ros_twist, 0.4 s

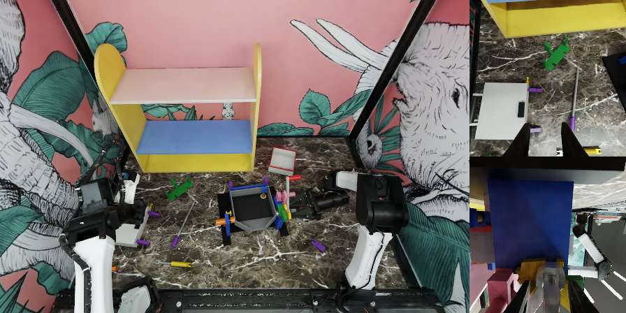R 273 -165 114, -14 96 -25, -99 -15 -2, 37. L 238 335 222, 64 -7 -77, -11 -99 1, 31. Camera -112 36 878, 64 0 -77, -1 -100 0

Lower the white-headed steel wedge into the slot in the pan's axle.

right_twist: {linear: {x: 0.013, y: -0.067, z: -0.007}, angular: {x: -0.20, y: -0.43, z: 0.21}}
right_gripper: {position: 0.050}
left_twist: {linear: {x: 0.000, y: 0.000, z: 0.000}, angular: {x: 0.00, y: 0.00, z: 0.00}}
left_gripper: {position: 0.030}
